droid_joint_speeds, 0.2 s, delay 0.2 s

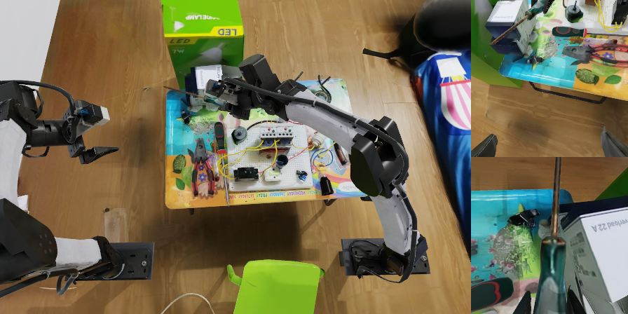R joints 41 136 111 -22 -17 -37, 435 73 83, 29 66 -69, 95 -18 24, 29. L joints 21 88 70 -67 49 95, 306 352 174, 32 -68 -66, -94 -30 -14, 91. Camera -10 52 854, 34 -2 -94, -2 -100 1

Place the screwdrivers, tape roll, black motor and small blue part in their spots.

[0.01, 0.14, 0.12, -0.02, 0.00, -0.09, 0.87, 0.00, 0.00, 0.00, 0.00, 0.00, 0.00, 0.00]
